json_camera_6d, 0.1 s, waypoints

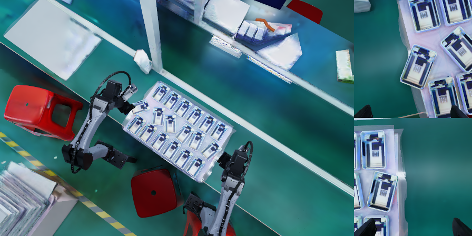R 269 208 1112, 23 -15 96, 81 58 -10, 82. L -256 -88 1193, 31 -9 95, 66 73 -15, 83. Camera 1317, 0 -22 -97
{"right": {"position": [0.269, 0.208, 1.112], "rotation": [0.541, -0.803, -0.251, 0.810, 0.577, -0.101], "gripper": 0.082}, "left": {"position": [-0.256, -0.088, 1.193], "rotation": [0.681, -0.675, -0.284, 0.664, 0.733, -0.150], "gripper": 0.083}}

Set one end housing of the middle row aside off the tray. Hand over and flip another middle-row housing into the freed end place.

{"right": {"position": [0.250, 0.193, 1.147], "rotation": [0.585, -0.753, -0.302, 0.766, 0.635, -0.101], "gripper": 0.082}, "left": {"position": [-0.231, -0.089, 1.235], "rotation": [0.728, -0.591, -0.349, 0.579, 0.802, -0.150], "gripper": 0.082}}
